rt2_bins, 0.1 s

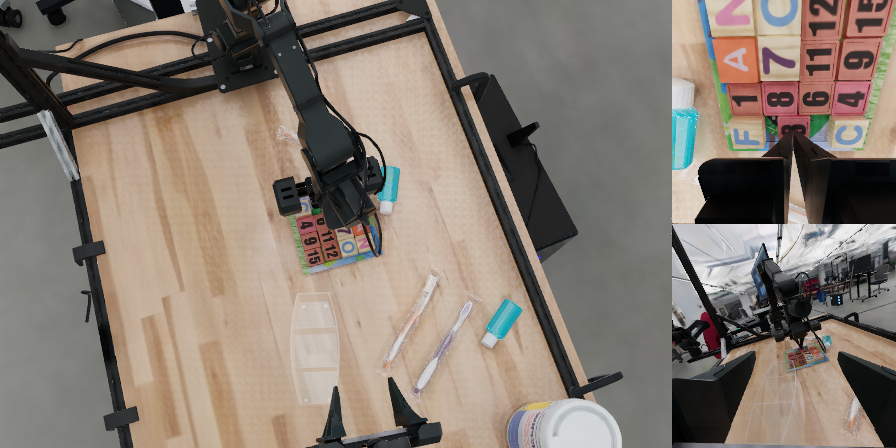R 26 -216 185, 11 99 -1, 95 -11 -28, 80. L 76 133 20, 0 2 -100, -100 3 0, 0. Camera -28 -254 1156, 9 28 -96, 96 -29 0

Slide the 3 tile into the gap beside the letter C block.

0 128 128 128 128 128 128 0 125 128 128 128 128 128 255
